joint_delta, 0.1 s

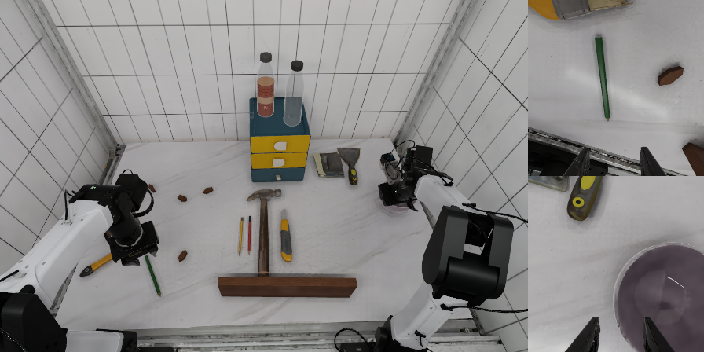R joints -16 101 72 -31 -5 -26, 422 -411 90, 49 -5 -87, 15 -98 14, 36. L joints -5 79 64 -75 2 -33, 218 281 122, -2 -3 -100, 46 -89 1, 37. Camera -93 -14 805, 64 -1 -77, -2 -100 0

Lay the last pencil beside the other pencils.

R500500500500500500501 L521481413578486493501
